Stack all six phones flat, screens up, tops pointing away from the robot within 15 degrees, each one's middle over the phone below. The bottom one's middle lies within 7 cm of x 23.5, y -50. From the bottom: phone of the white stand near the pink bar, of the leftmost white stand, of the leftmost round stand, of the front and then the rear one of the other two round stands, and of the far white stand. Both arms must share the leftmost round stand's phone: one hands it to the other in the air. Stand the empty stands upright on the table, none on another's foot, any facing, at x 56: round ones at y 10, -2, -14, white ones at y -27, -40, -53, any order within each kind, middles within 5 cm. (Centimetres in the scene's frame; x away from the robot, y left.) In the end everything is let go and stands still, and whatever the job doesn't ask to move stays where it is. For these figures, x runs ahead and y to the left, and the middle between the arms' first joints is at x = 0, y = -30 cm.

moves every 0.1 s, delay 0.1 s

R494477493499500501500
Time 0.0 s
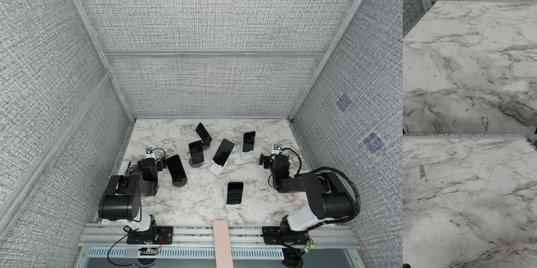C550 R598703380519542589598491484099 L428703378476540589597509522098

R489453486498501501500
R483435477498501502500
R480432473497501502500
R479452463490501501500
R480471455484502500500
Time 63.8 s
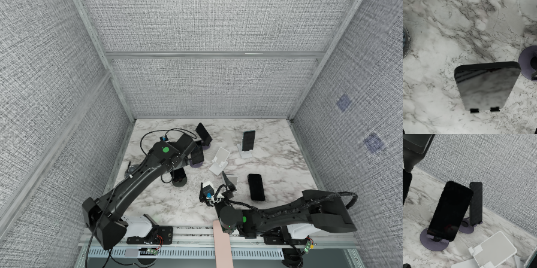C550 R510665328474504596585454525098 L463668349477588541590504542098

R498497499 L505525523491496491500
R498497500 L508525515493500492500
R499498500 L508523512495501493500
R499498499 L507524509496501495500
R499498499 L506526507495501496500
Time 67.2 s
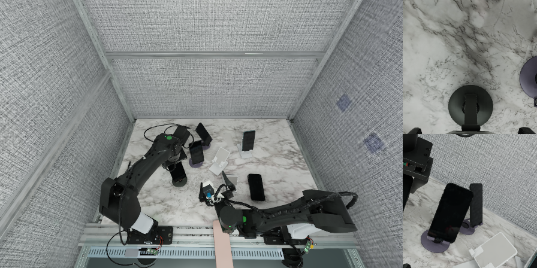C550 R510664328474504596586455525098 L462682359483594530588501547073

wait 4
L498488502
L497475505501500499490
L495461508
L494450512
L496467508
L497489501498501501490
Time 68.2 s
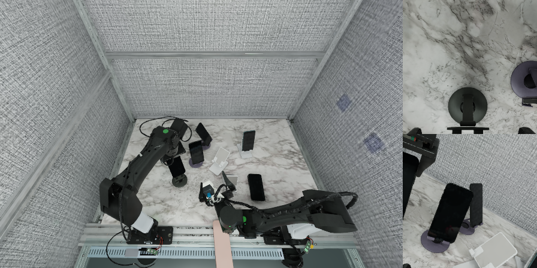C550 R510664328474504596586455525098 L461670363485593533588498548073

L498503496496501502490
L498503497497500501490
hold
hold
hold
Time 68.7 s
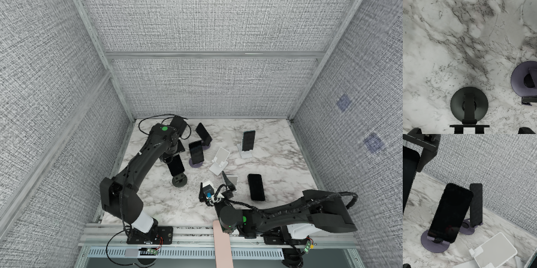C550 R510664328474504596586455525098 L461671362484594530588500548073

hold
hold
hold
L500498501
L501498501
L501498502
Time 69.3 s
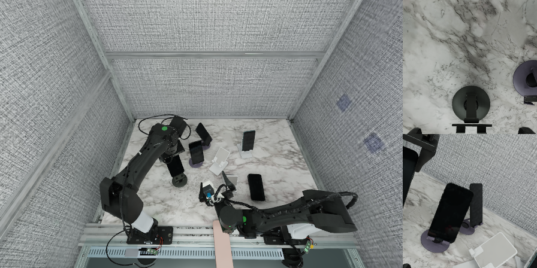C550 R510664328474504596586455525098 L460671361483594529588501548073

L501498502
L501498502
L525481501506504491490
L548466500510508481490
L565459496511511475490
L572457492511512472490
L570459489509511472490
L569460490508511471490
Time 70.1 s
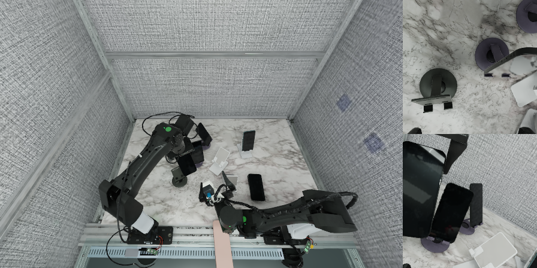C550 R510664328474504596586455525098 L481663358510594533592478534073

L571462493507511471490
L574465494507511471490
L555470498506507477490
L536476503506504483490
L513489504503500493490
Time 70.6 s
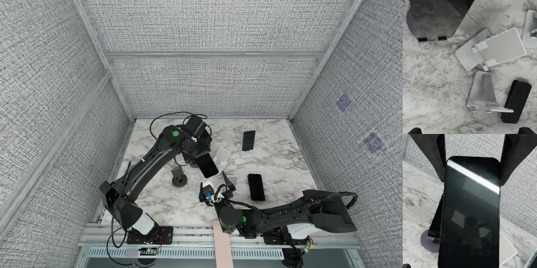C550 R510664328474504596586455525098 L499658353532589532589460523073

L498499504502498500490
L497500504
L498499504
L500498504
L502497504
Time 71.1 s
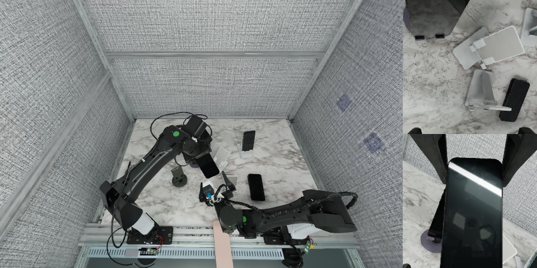C550 R510664328474504596586455525098 L498659353530590532589461524073

L502497504
L502497504
L502497504
L502496504
L503496504
L502496503
L503496503
L503496503
L503496503
R496500514500501501500 L503496503
R492499527 L503496503
R489499535500501502500 L503496503
R489502527 L502496502
R488504520 L501497501
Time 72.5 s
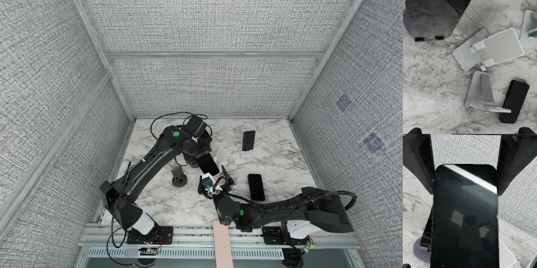C550 R509663338477504597587457523098 L498659354531589533589460524073

R488503517 L501498501
R488502518500498501500 L501497500
R491502517 L501497500
R492503514 L501497500
R492504511 L501497500
